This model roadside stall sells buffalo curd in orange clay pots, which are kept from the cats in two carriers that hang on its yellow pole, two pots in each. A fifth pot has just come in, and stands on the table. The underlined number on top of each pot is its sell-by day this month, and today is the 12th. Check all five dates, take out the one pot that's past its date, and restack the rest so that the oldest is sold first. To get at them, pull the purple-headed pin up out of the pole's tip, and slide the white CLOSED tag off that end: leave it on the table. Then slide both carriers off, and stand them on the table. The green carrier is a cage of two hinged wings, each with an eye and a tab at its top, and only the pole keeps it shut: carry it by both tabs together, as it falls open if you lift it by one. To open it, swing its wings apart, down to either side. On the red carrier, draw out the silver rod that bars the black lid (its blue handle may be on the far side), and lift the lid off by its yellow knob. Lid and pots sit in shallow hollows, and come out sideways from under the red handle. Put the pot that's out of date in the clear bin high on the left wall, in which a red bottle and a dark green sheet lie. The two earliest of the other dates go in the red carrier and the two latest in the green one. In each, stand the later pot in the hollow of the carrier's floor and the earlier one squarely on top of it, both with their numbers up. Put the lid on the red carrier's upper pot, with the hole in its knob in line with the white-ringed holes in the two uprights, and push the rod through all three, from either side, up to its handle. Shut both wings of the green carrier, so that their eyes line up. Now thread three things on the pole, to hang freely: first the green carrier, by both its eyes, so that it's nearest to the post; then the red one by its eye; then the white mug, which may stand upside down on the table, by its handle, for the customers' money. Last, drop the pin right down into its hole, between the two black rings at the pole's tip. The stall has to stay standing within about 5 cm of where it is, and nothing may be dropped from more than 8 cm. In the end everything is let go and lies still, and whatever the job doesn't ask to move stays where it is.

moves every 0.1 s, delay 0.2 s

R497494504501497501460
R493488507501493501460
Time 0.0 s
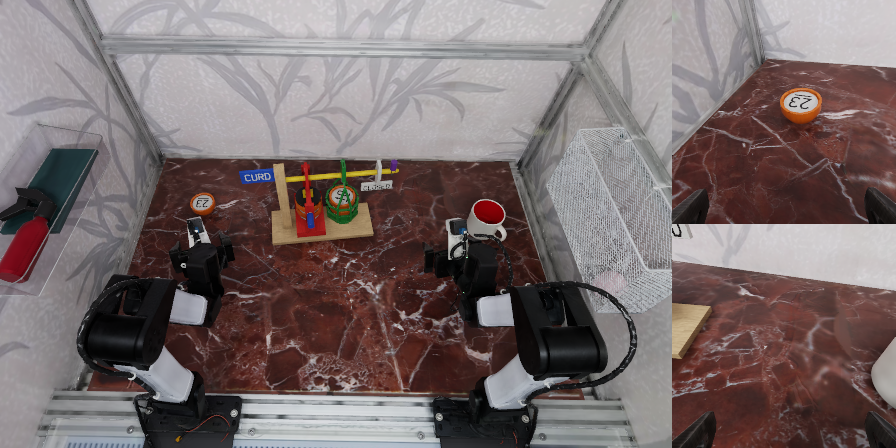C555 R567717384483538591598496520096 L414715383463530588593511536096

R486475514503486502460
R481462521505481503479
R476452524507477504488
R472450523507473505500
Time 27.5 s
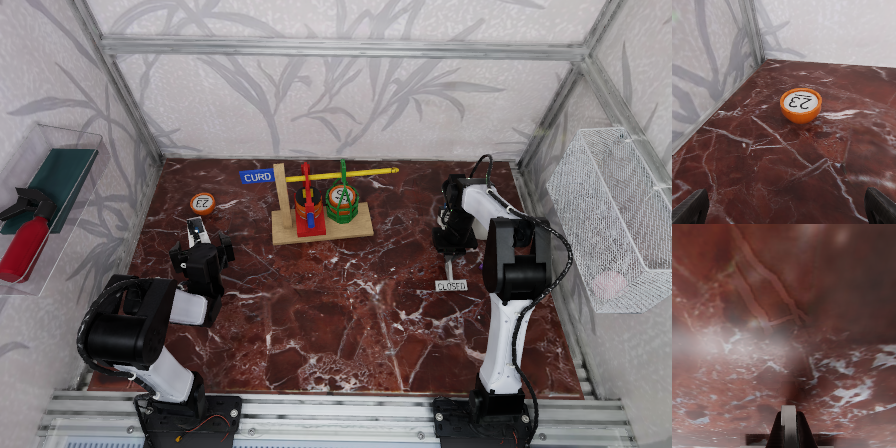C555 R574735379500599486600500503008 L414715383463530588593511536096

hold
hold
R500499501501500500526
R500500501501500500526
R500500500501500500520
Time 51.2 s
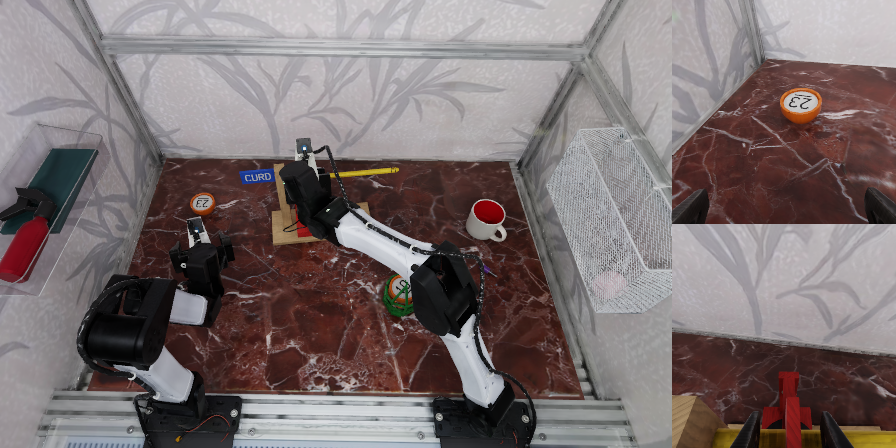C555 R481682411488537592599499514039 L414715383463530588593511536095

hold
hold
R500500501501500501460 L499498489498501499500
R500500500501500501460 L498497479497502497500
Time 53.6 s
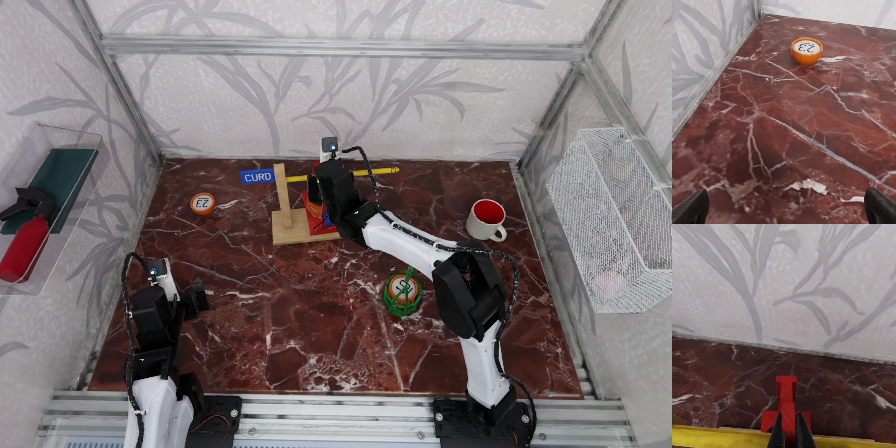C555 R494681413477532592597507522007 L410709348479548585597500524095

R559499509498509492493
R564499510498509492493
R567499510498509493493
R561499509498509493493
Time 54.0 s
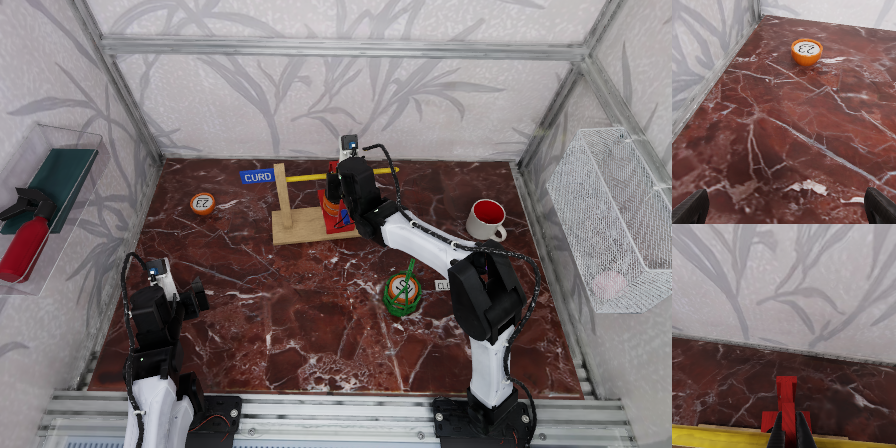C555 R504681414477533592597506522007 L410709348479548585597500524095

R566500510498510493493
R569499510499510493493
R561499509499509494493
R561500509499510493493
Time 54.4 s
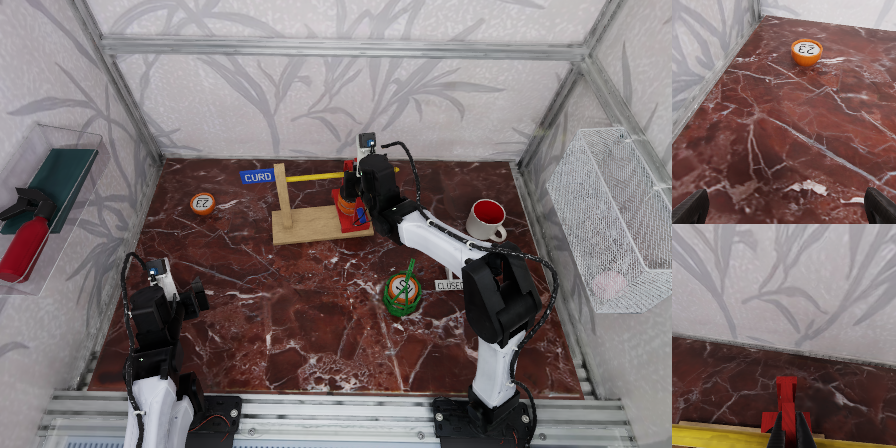C555 R514681416477533591597506523007 L410709348479548585597500524095

R559500508499510493493
R556500508499509494493
R557499508499510494493
R557500508499510494493
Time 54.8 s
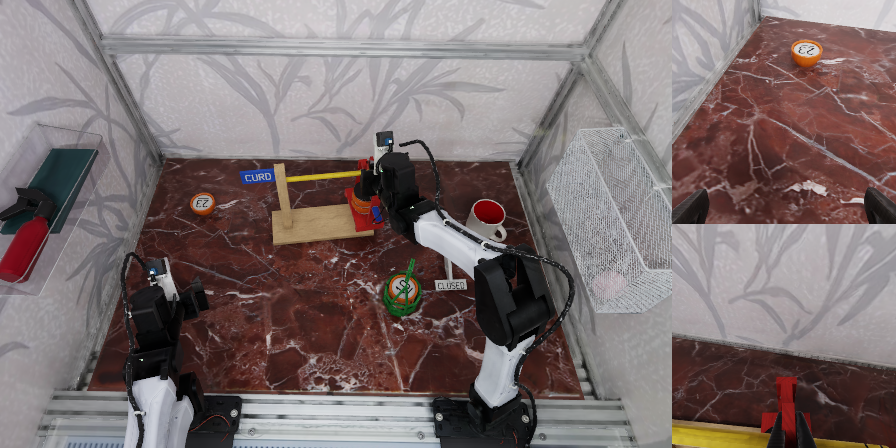C555 R523681417476533591597506523007 L410709348479548585597500524095

R556500508499511494493
R555499507499510494493
R555498507499510494493
R553494506499510494493
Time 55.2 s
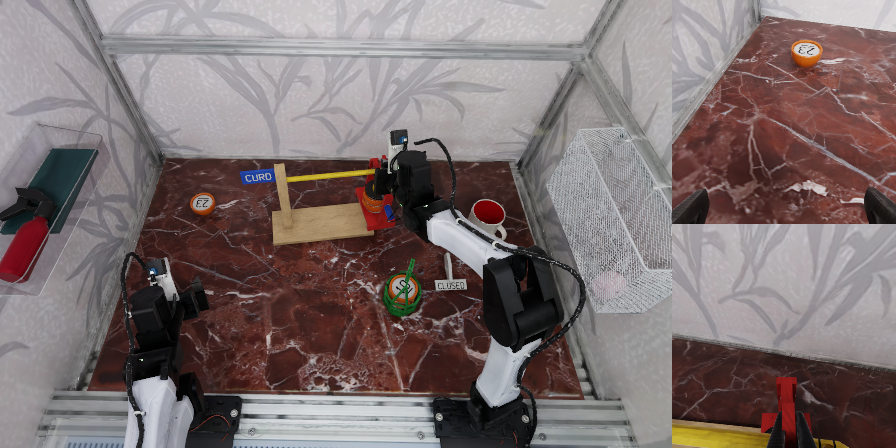C555 R530681418476533591597506523007 L410709348479548585597500524095

R550489505499509494493
R548483503499507494493
R544477502500505494493
R544464500500502495493
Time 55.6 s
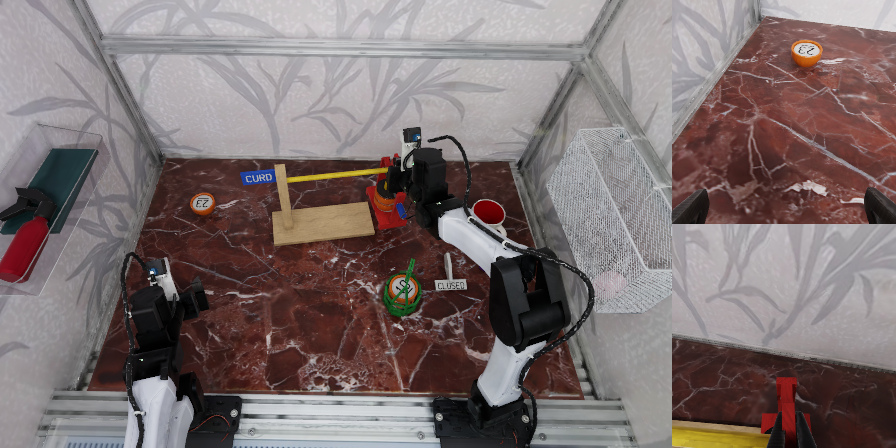C555 R538682420478535591597505522007 L410709348479548585597500524095

R533439500506497498493
R513426501512494501493
R499419503517494503493
R492421502519495503493
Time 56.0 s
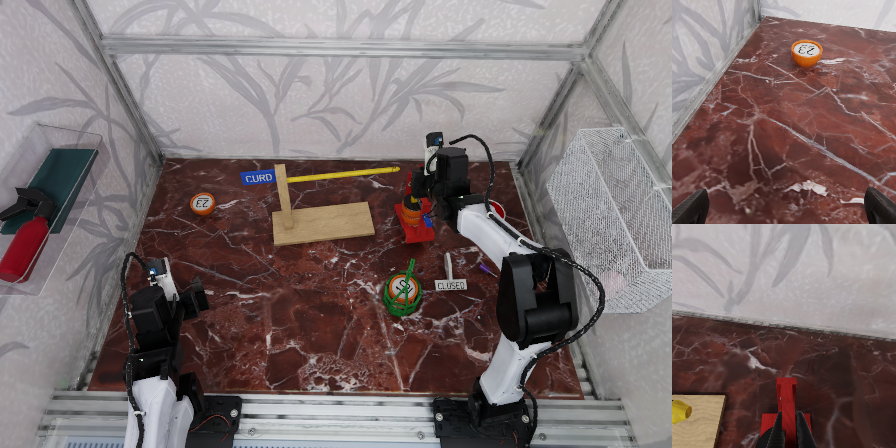C555 R555690419486552584599501516007 L410709348479548585597500524095

R490426500518495503493
R493427500518496502493
R494426501519497502493
R495428501519498503493
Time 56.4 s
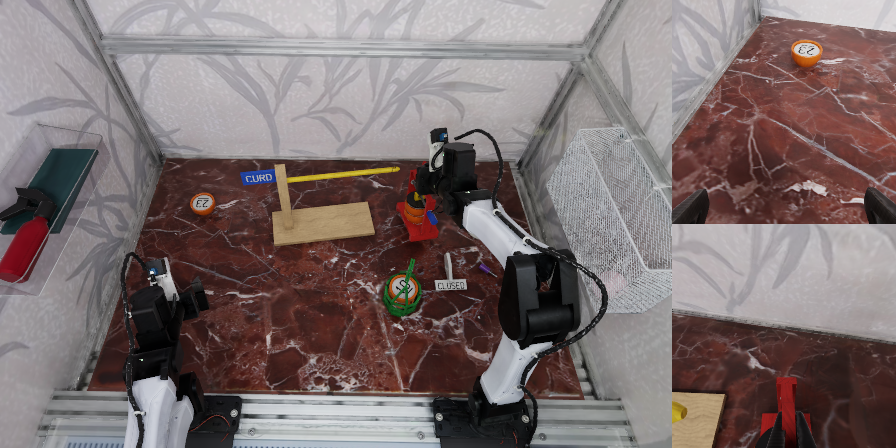C555 R554688419483551584598502519007 L410709348479548585597500524095

R498436500516498502493
R508443501512496502493
R518455502506494501493
R522470502501494500493
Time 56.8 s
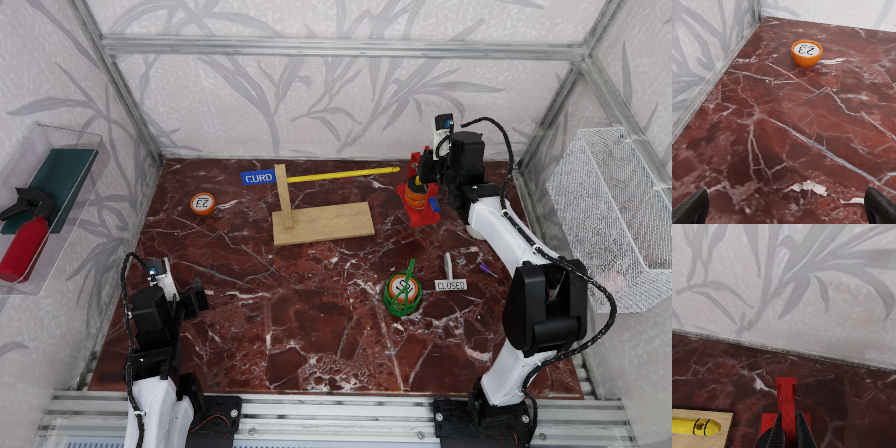C555 R553669420479538590597500522007 L410709348479548585597500524095

R529477499498495499493
R528479496496494498493
R520482494495493499493
R508478488496495499493
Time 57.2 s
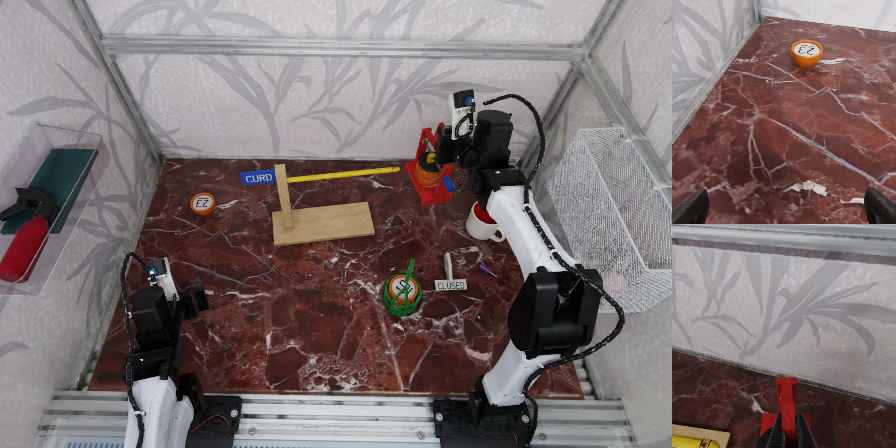C555 R561656421475533591596499527007 L410709348479548585597500524095

R499479483495496500493
R496486482494498500493
R490484476494500501493
R484480473496502501493
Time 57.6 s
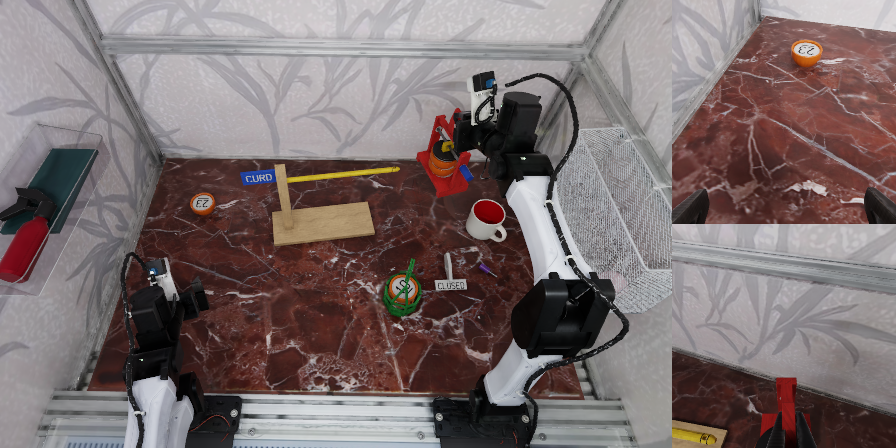C555 R564645418472533590595499530007 L410709348479548585597500524095

R483481474496504501493
R484478474497506501493
R488478476496508501493
R493484480496509501493
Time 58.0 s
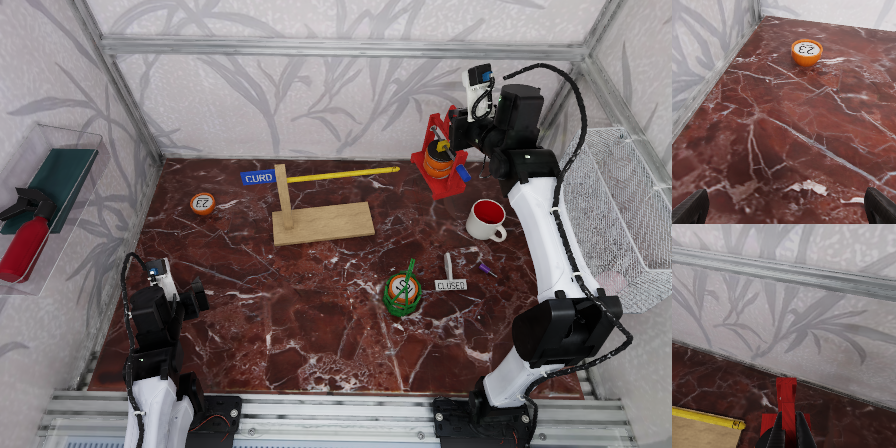C555 R556636409471534590595499532007 L410709348479548585597500524095

R493485480495510501493
R492487479495510501493
R492490481495510501493
R485497481495508500493
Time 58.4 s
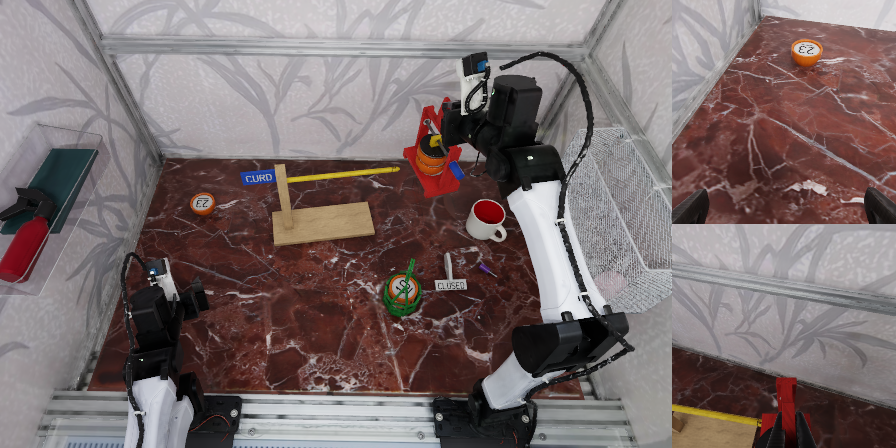C555 R550625402474533591596499528007 L410709348479548585597500524095

R479505481495507500493
R481510486495506500493
R479520491495504500493
R477528496496503500493
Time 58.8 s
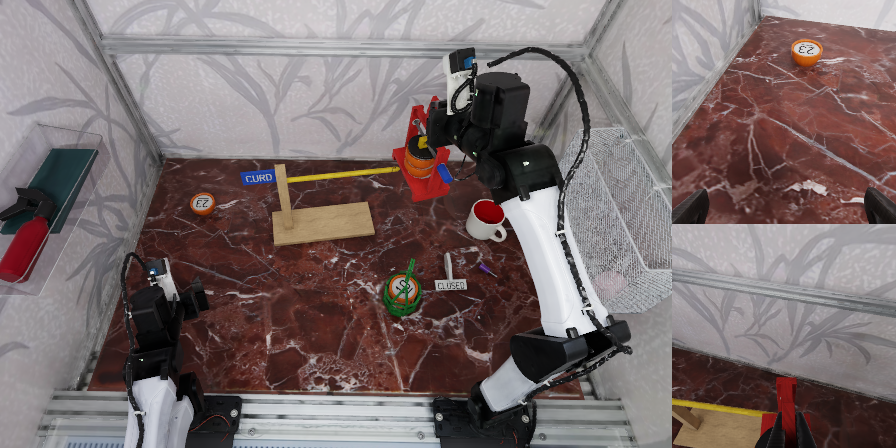C555 R540621394474533591596499528007 L410709348479548585597500524095

R479532499496503499493
R474535502497501499493
R471533504498501500493
R474528504500501501493
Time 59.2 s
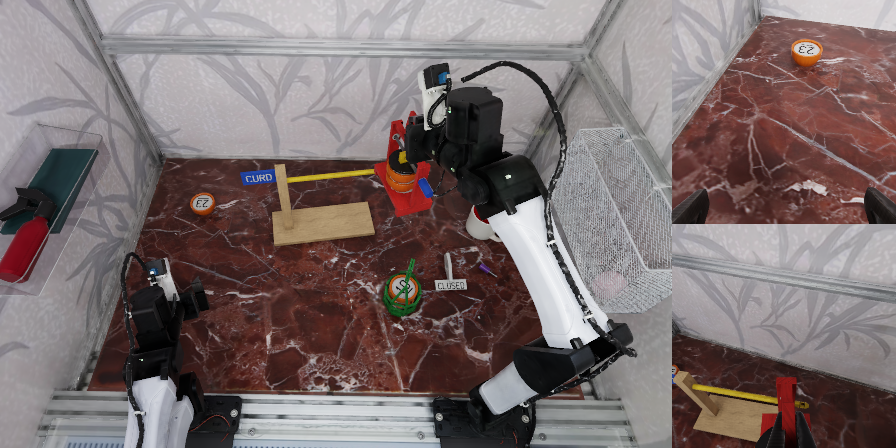C555 R531627389471537588595499532007 L410709348479548585597500524095

R472526502501501501493
R471525501501500501493
R474523502501501501493
R473525501501501502493
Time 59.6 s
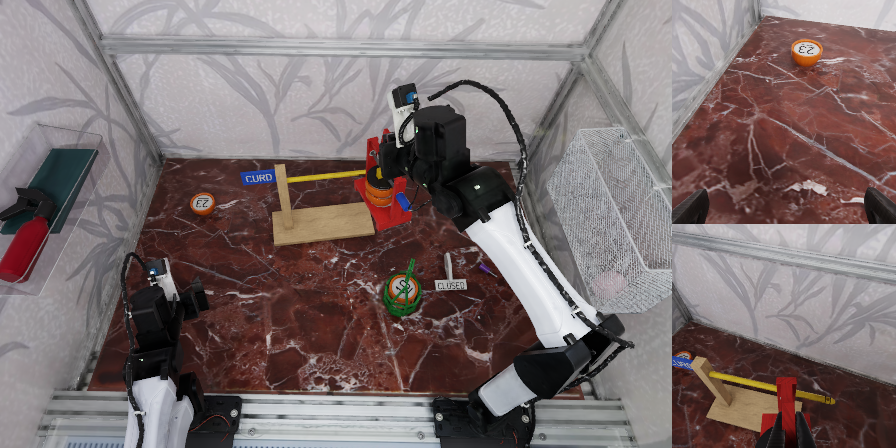C555 R520635387466538586593499537007 L410709348479548585597500524095

R471528502501501501493
R473529503501501501493
R471530502500500501493
R469532503500500501493
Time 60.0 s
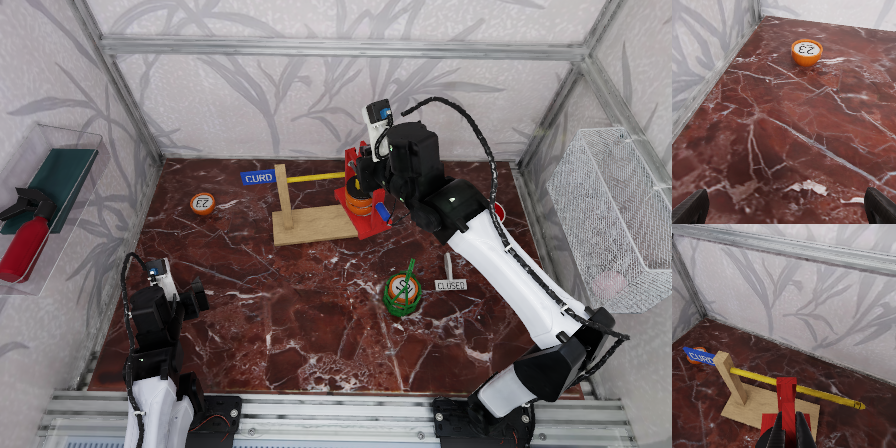C555 R509640384460537584590499543007 L410709348479548585597500524095

R470533505500501500493
R467538505499500499493
R464544507498500498493
R466547508497501498493
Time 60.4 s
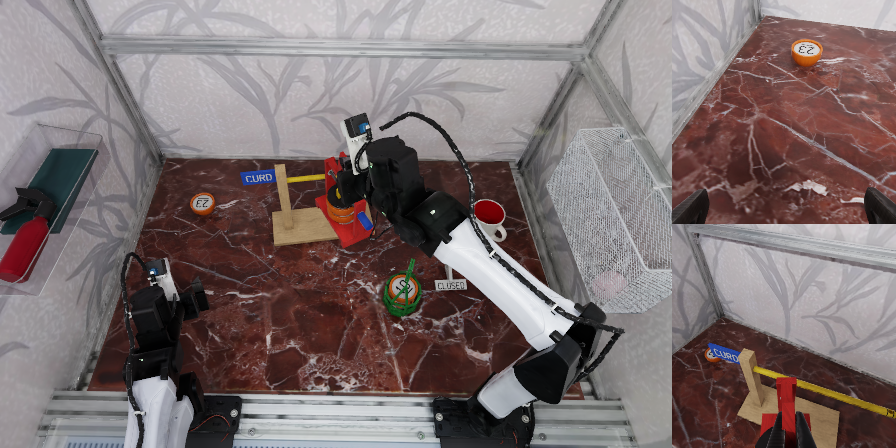C555 R500642380455534582587500548007 L410709348479548585597500524095

R464550507497501497493
R463551505497500497493
R466546506498501498493
R465547505498500498493
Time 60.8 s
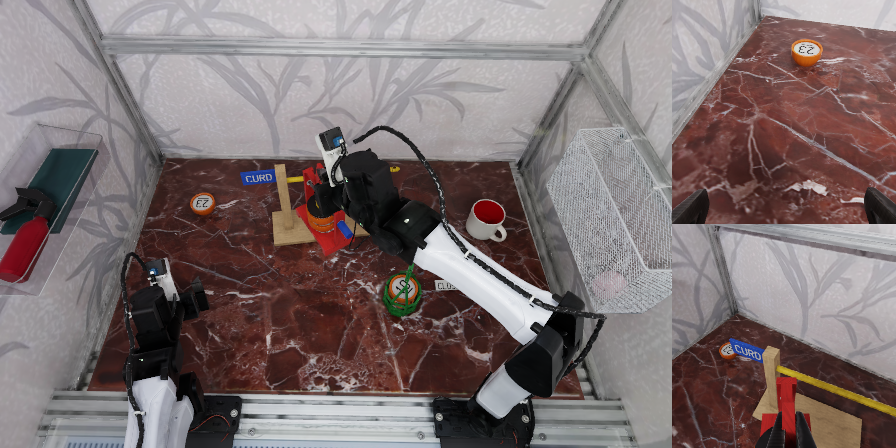C555 R488649379450535579585499553007 L410709348479548585597500524095

R465547504498500498493
R468546504498501498493
R466548503498500498493
R465550503498500497493
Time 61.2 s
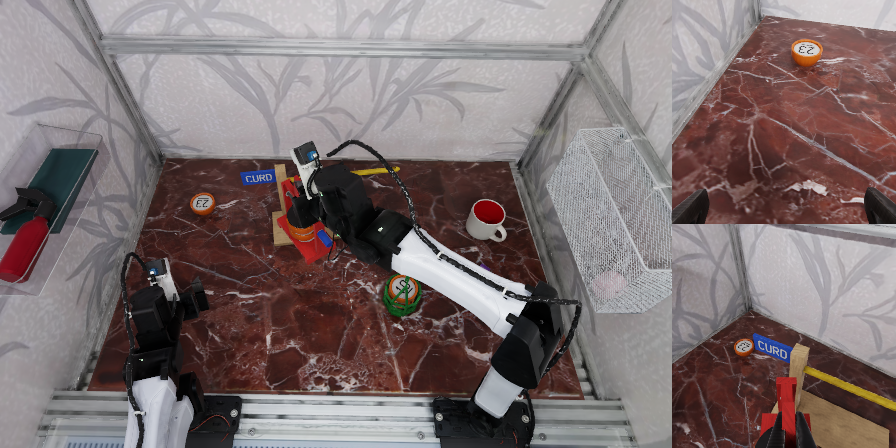C555 R477655377445535576581499559007 L410709348479548585597500524095

R468548504498500497493
R466548503498500497493
R464545502498500498493
R466539502499500499493
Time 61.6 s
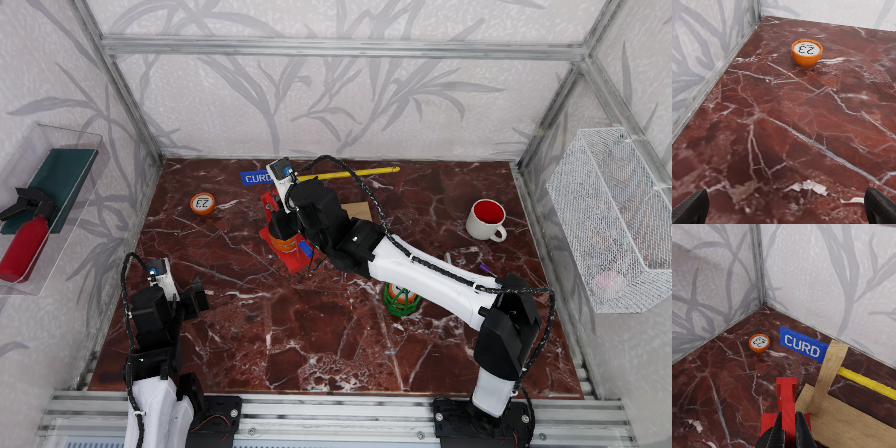C555 R467664374442537573578499563007 L410709348479548585597500524095

R464535505500500500493
R463533507
R466529510501502502493
R466533513
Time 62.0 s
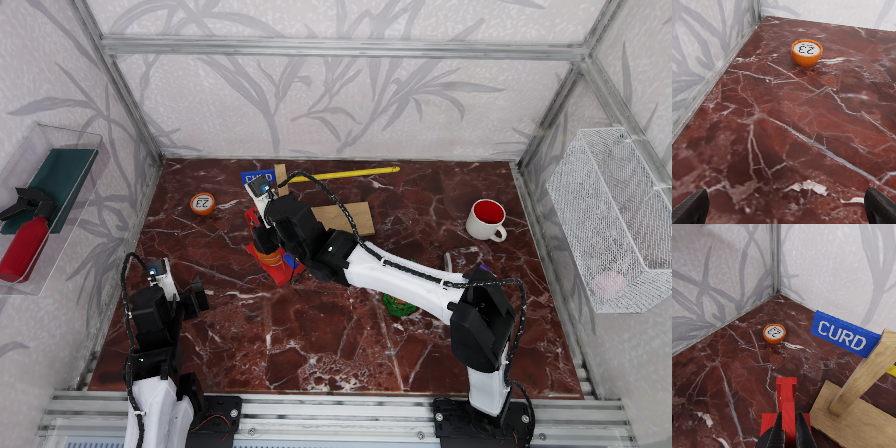C555 R455673373439539569574498567007 L410709348479548585597500524095

R467536515500503500493
R469536517500504500493
R474537517499505500493
R481536514499505499493
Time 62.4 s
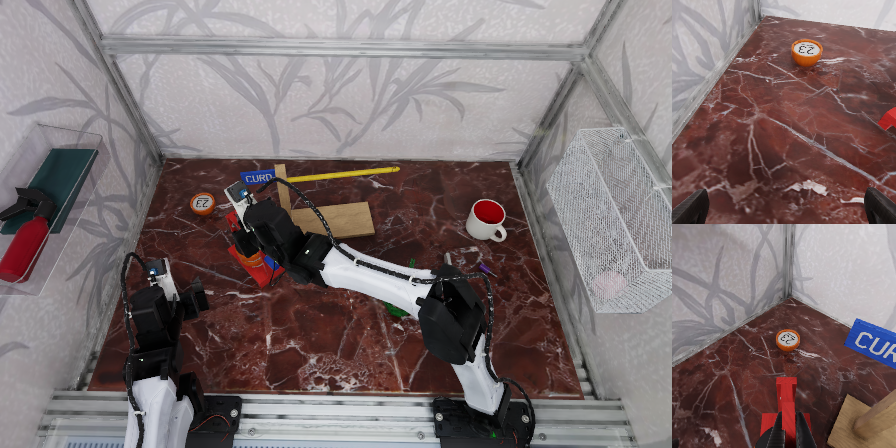C555 R444678375436537568573499569007 L410709348479548585597500524095

R486534513499505499493
R490530512500505499493
R494529511500505499493
R496528510500506500493
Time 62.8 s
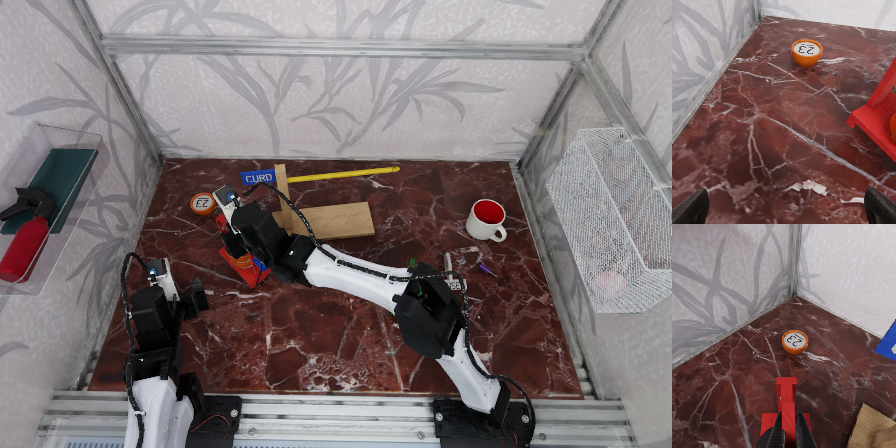C555 R439684376436537567572499569007 L410709348479548585597500524095

R497528509500505500493
R498530509500505499493
R498532508499505499493
R499536508499505498493
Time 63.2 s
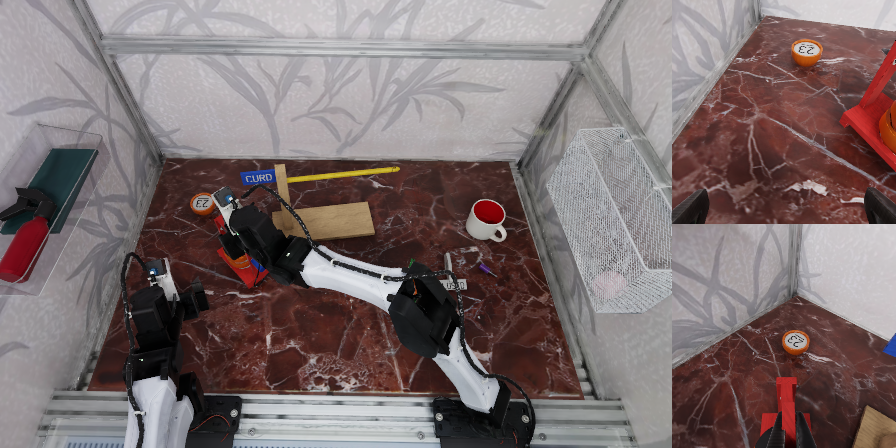C555 R438685377436536568573499569007 L410709348479548585597500524095

R500536507499505498493
R501535507499505497493
R501534507498505497493
R502535506498505497493
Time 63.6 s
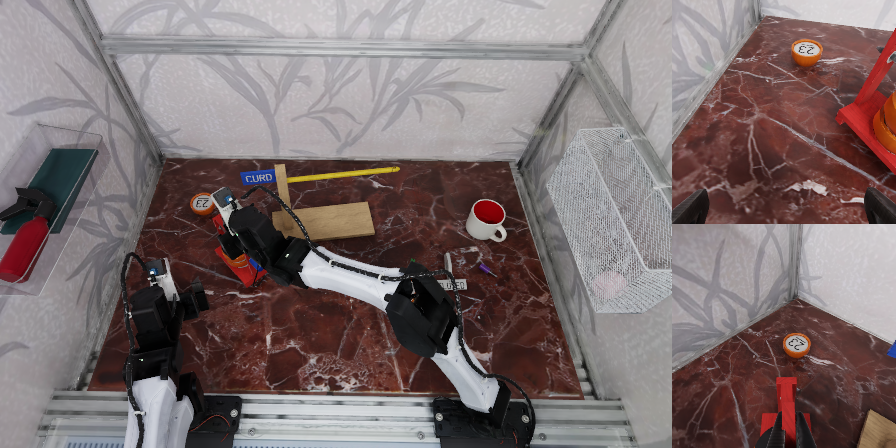C555 R437685377436535568573500569007 L410709348479548585597500524095

R502535506498505496493
R502535506498505496493
R502533505498504496493
R503527503498503496493
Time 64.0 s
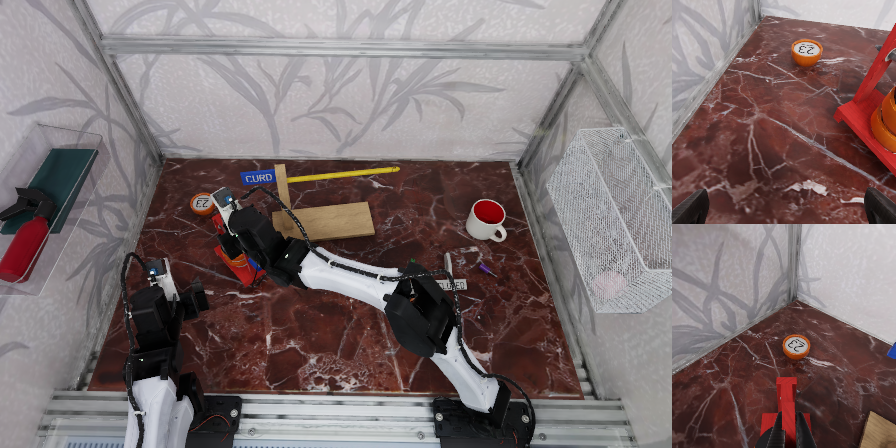C555 R437687378437534570574500567007 L410709348479548585597500524095

R503514502499502498493
R502507501
R502506500
R502506500
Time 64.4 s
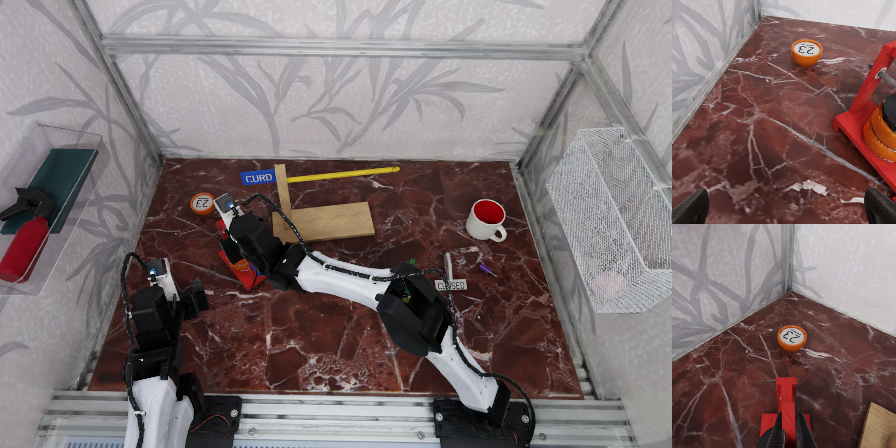C555 R437692379439536571576499565007 L410709348479548585597500524095

R502506500
R502506500
R502506500
R502506500
R502505500
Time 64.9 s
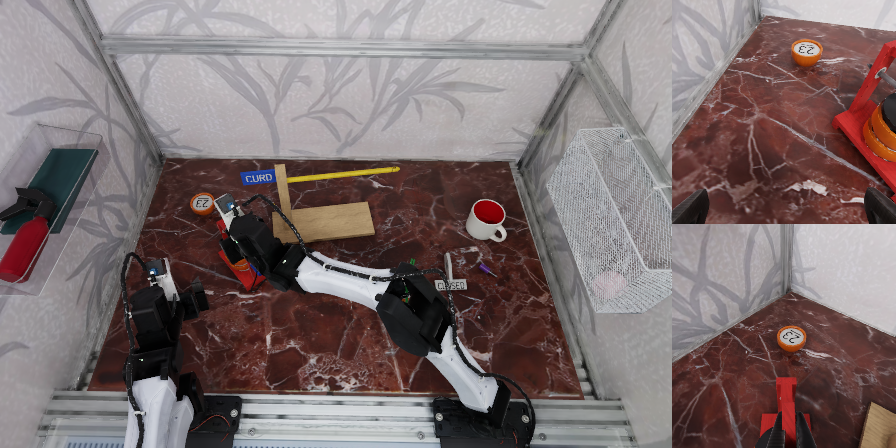C555 R437692379439535571576499565007 L410709348479548585597500524095

R502505500
R501505500
R501505500
R502505500
R501505500
R501505500
R501505500
R501505500499500498529
R501505500499500498529
R501505499499499498522
R500505498
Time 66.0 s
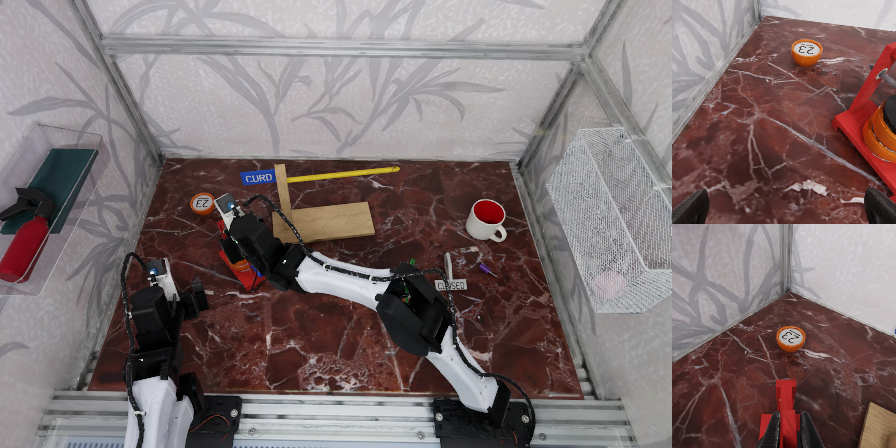C555 R437692379440535572576499565034 L410709348479548585597500524095

R500505498
R499504498
R504500493
R509495488
R517486479
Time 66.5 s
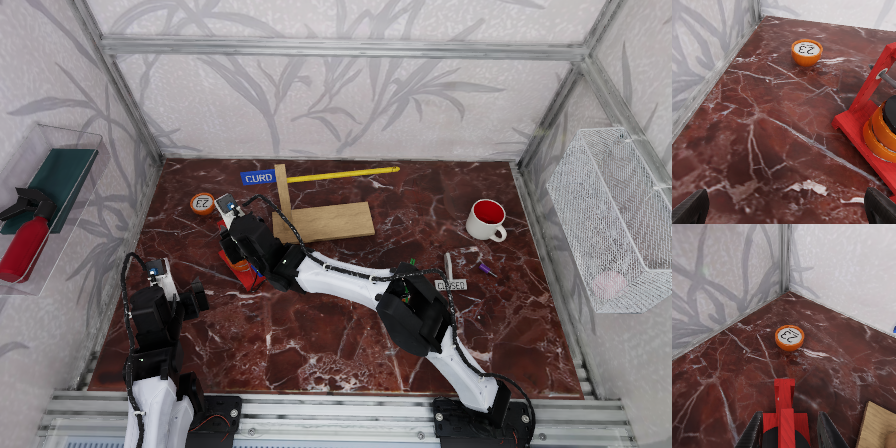C555 R438693379440536571576498565035 L410709348479548585597500524095

R523469472
R524465466499499503500
R524472465498500503500
R521487471496501501500
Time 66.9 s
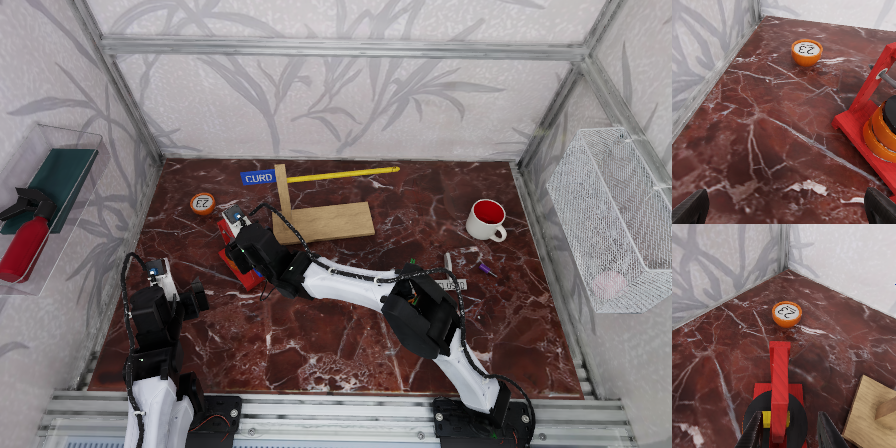C555 R444696372441542569575496566035 L410709348479548585597500524095

R520506475494501499500
R519514479493502498500
R519513480494502498500
R515504482495502500500
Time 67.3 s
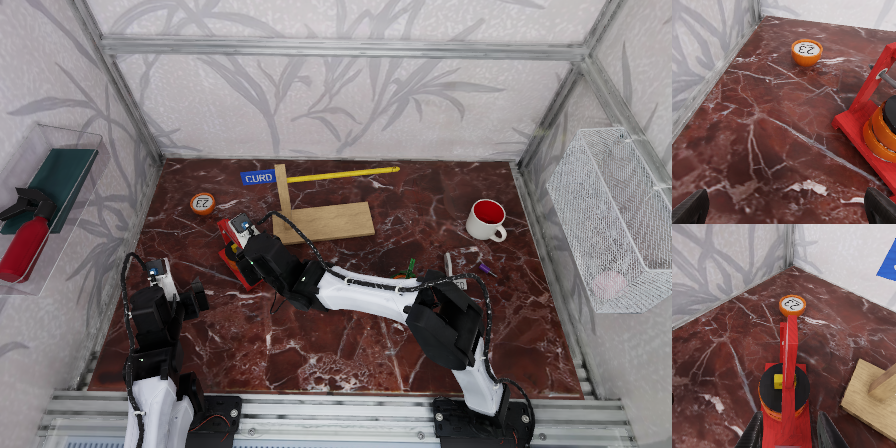C555 R450698364442547567574497567035 L410709348479548585597500524095

R510492487497501502500
R508489490498501503500
R508490491498501503500
R508493490
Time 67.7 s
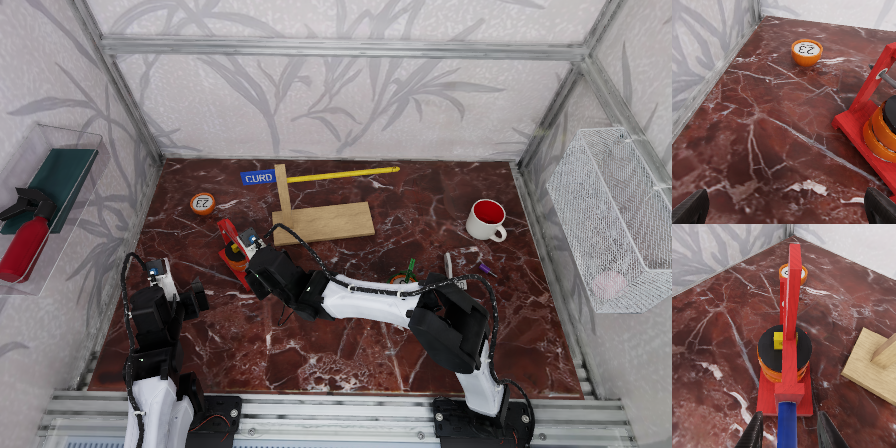C555 R453702360444552565575498567035 L410709348479548585597500524095

R507493489498501502500
R506492489
R506491490498501502500
R507491490
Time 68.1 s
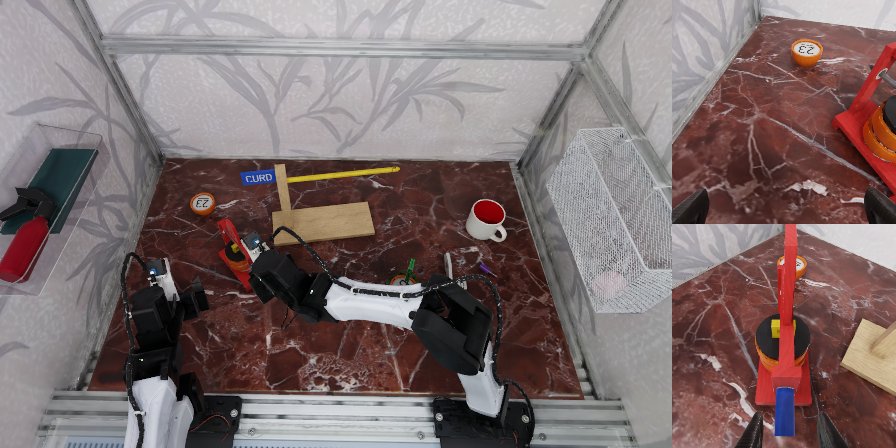C555 R455705358445554563575498566035 L410709348479548585597500524095

R505489492
R504489493
R503487495
R503487496
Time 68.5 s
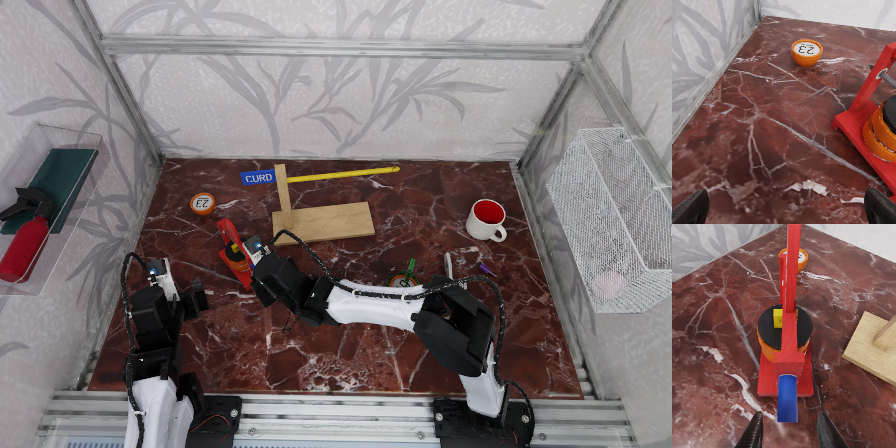C555 R456706357445556563575498566035 L410709348479548585597500524095

R503487497
R503487497
R502488497
R502491498
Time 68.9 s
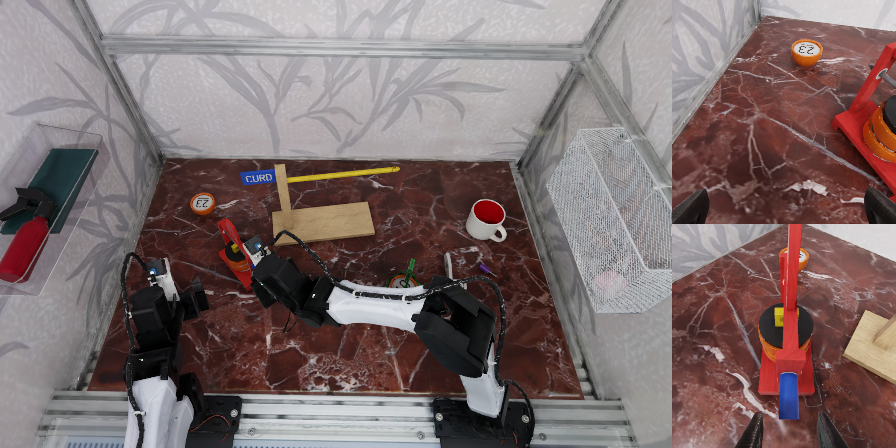C555 R456705356445555563575499566035 L410709348479548585597500524095

R501498499
R501503500
R501504500
R500503500
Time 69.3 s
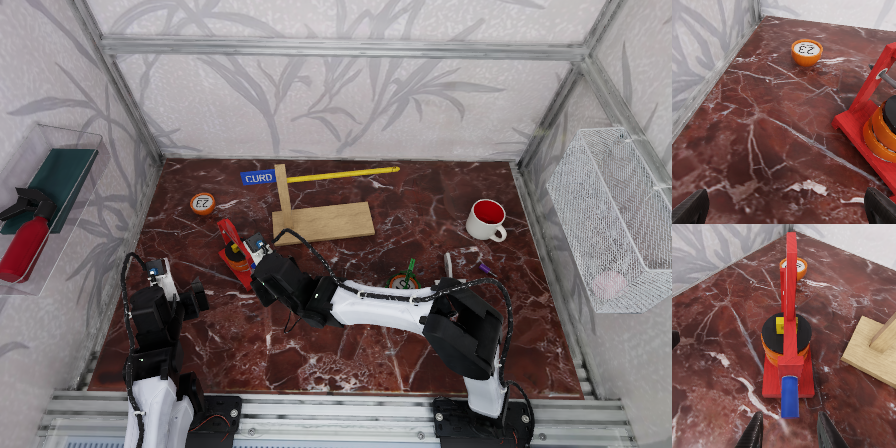C555 R457702356444553564575501566035 L410709348479548585597500524095

R500503500
R500502501
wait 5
R496507504
R492512509
R488517513
R484520514
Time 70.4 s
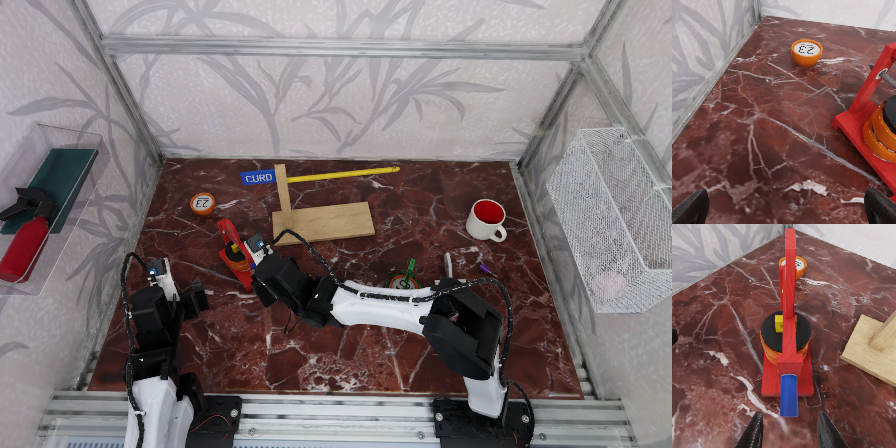C555 R457702356445554564576500566035 L410709348479548585597500524095

R484516514
R487510513
R488505512501498503500
R488504510501498503500
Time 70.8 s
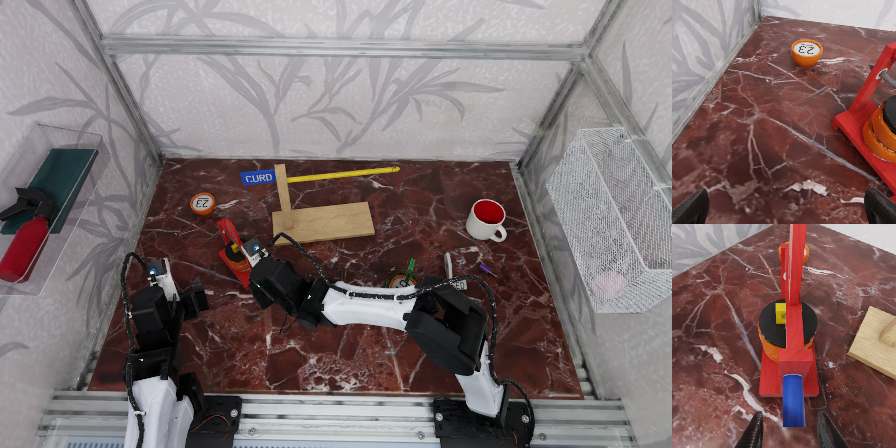C555 R454710358447556563576499565035 L410709348479548585597500524095

R489506509501498502500
R490507507
R491508507
R491508507
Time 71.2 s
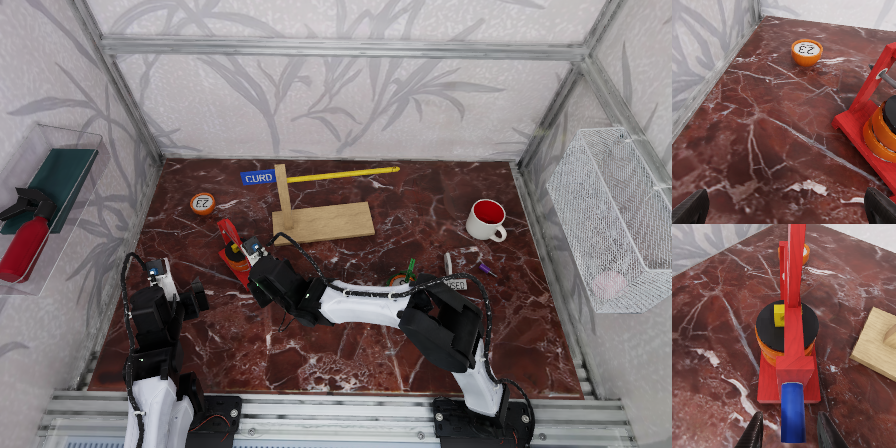C555 R453711359446556563576500565035 L410709348479548585597500524095

R492506507
R493504506
R493502506
R494502506
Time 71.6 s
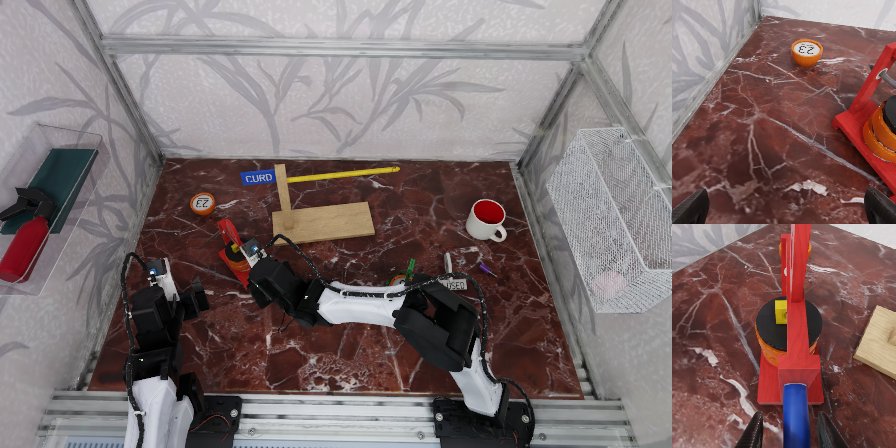C555 R453713359446556563575500566035 L410709348479548585597500524095

R494502506
R494502506
R495502505
R496500503
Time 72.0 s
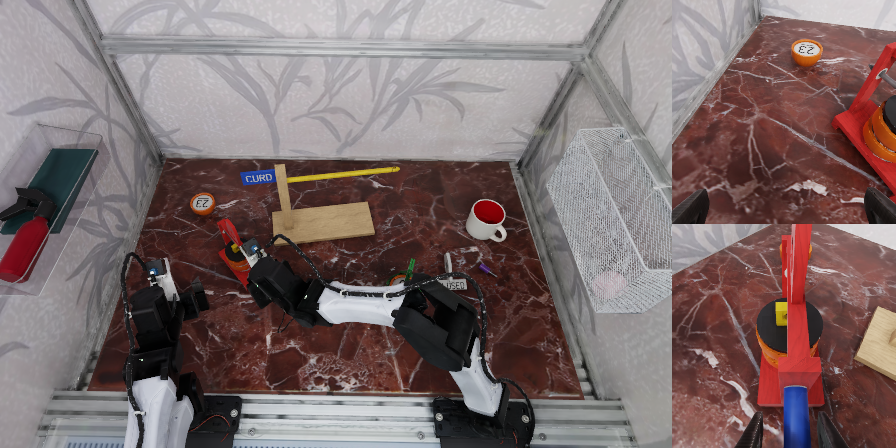C555 R452713360445555563575500566035 L410709348479548585597500524095

R497499501
R498498500
hold
hold
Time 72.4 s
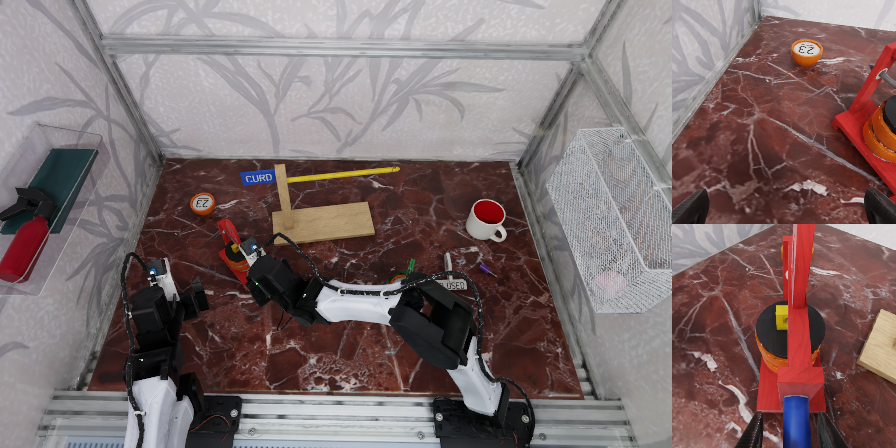C555 R451713361444554563575500567035 L410709348479548585597500524095

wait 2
R502501501
R503500503
R503500503
R503501502
R502500501
hold
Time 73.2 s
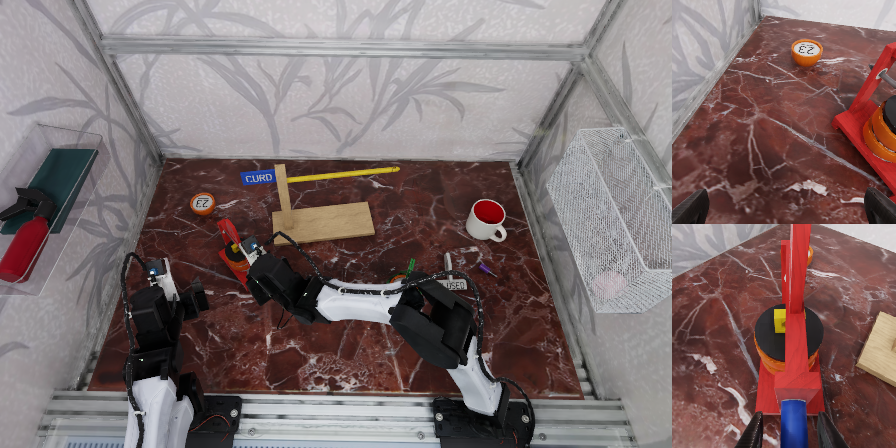C555 R452713362444554563575500566035 L410709348479548585597500524095

hold
R501500499500500500472 L501499502500503500460
R501500499500500500472 L503498505501507500460
R501500500500500500485 L506496509502513500460
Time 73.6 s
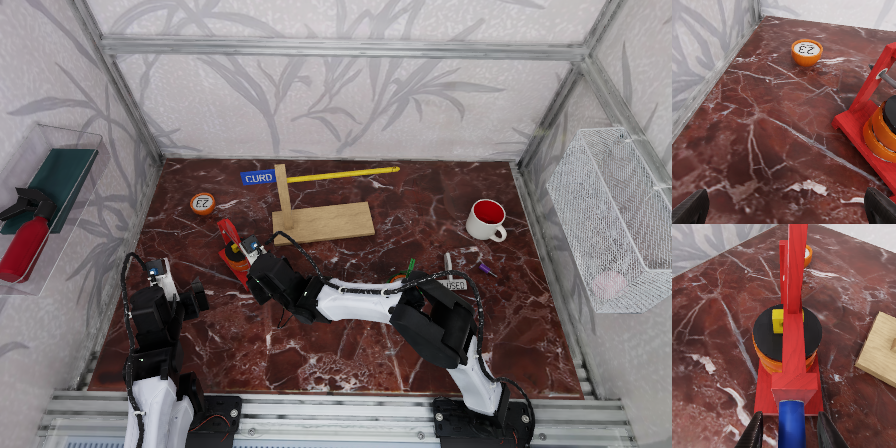C555 R452713362444554563575500566022 L410709348479548585597500524076

R501501499500500500492 L510495512503520500479
R501501499500500500492 L514493516505526500489
R501500499500500500492 L518490518507530501500
R508501491 L522486520509533501500
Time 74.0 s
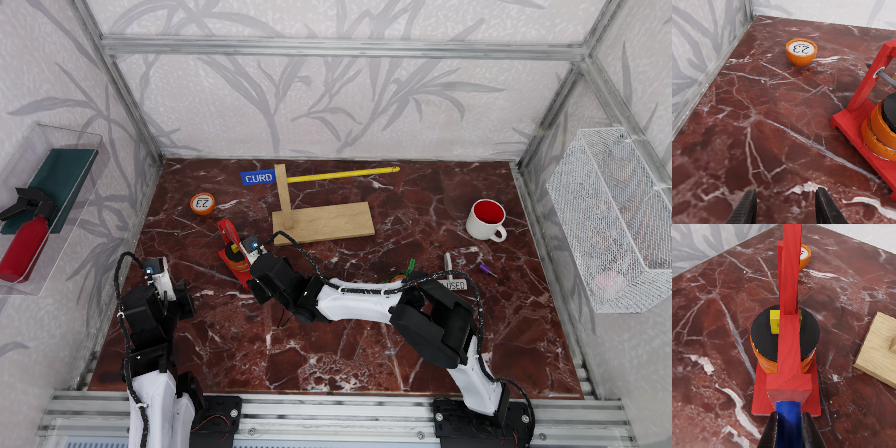C555 R452713362444554563575500566015 L409710350488549586599498515036

R515501484 L523481520511534502500
R524501474 L521476521512535502500
R533501468 L520474521513534502500
R536501465499502497490 L520475519513534502500
